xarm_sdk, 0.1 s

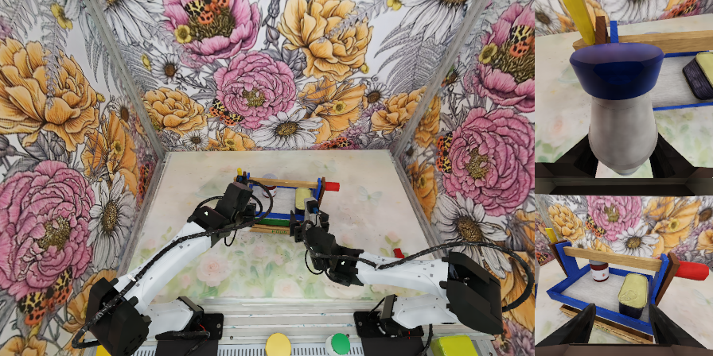R 288 -51 202, 96 16 -22, 17 -99 1, 72. L 303 141 198, 65 -17 -74, -20 -98 5, 54. Camera -126 71 889, 63 -1 -78, -1 -100 0
right.set_servo_cartesian([287.7, -50.9, 201.5, 176.8, -77.5, 12.8])
right.set_gripper_position(661)
left.set_servo_cartesian([303.4, 140.7, 197.7, 176.4, -42.4, -9.2])
left.set_gripper_position(490)

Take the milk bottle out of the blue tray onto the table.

right.set_servo_cartesian([302.8, -5.6, 200.6, 179.8, -77.1, 0.5])
right.set_gripper_position(658)
left.set_servo_cartesian([296.3, 177.4, 181.5, 174.4, -31.1, -6.9])
left.set_gripper_position(392)
